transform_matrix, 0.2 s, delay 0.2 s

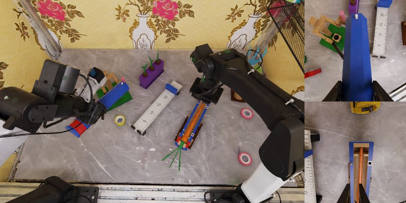R 345 -184 139, 10 -4 -99, -50 -87 -1, 12. L 260 184 241, 44 -25 -86, -51 -86 -1, 48. Camera 10 -9 726, 49 3 -87, 2 -100 -2
right matrix: 0.863 -0.496 0.095 0.345 -0.494 -0.868 -0.040 -0.184 0.103 -0.012 -0.995 0.139; gripper: 0.012
left matrix: 0.738 -0.509 0.442 0.260 -0.444 -0.860 -0.250 0.184 0.508 -0.012 -0.861 0.241; gripper: 0.048

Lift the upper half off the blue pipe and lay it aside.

right matrix: 0.859 -0.503 0.093 0.335 -0.500 -0.864 -0.051 -0.191 0.106 -0.003 -0.994 0.145
left matrix: 0.757 -0.559 0.338 0.239 -0.472 -0.826 -0.309 0.239 0.452 0.075 -0.889 0.229; gripper: 0.003
